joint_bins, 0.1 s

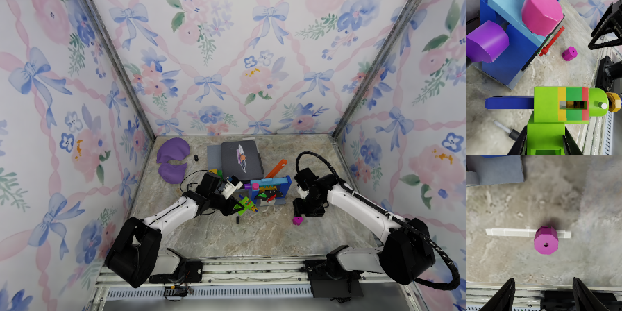R joints 25 77 54 -66 -1 23, 193 -213 107, 0 3 -100, 3 -100 -3, 61. L joints -29 78 40 -14 41 2, 225 55 127, 8 -81 -59, -74 -45 51, 30. Camera -116 85 900, 62 -1 -78, -1 -100 0

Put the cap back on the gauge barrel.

129 131 128 129 128 129 170 128 128 128 128 128 128 45
